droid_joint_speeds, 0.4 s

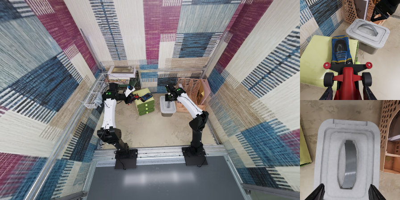R joints 28 115 123 -71 14 26, 440 -128 242, 49 -3 -87, -3 -100 1, 55. L joints 5 95 112 -72 48 51, 383 213 358, 43 -71 -55, -87 -49 -5, 40. Camera -118 75 925, 63 0 -78, -3 -100 -2

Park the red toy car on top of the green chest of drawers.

[0.00, 0.00, 0.00, 0.00, 0.00, 0.00, 0.41, -0.05, 0.39, 0.48, 0.05, -0.06, -0.18, 0.61]
